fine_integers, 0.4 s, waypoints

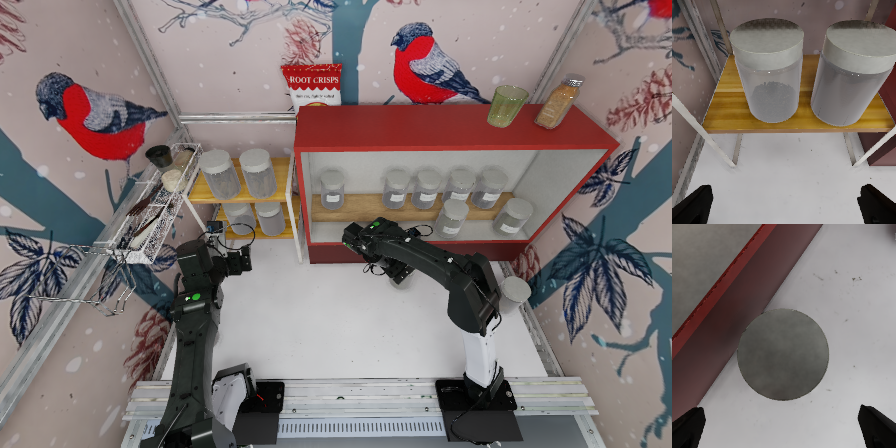R 334 -128 157, 34 -52 -78, -84 -54 -1, 91. L 321 354 256, 90 0 -44, 0 -100 0, 92. Camera -123 66 883, 65 0 -76, -1 -100 0
33423,-12757,15692,23744,-13030,8304,9071,32149,35392,25646,-26648,-51,-16611,9180

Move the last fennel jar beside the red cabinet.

32884,-11561,14824,23301,-13308,7865,9180,32149,35381,25646,-26636,-30,-16640,9180
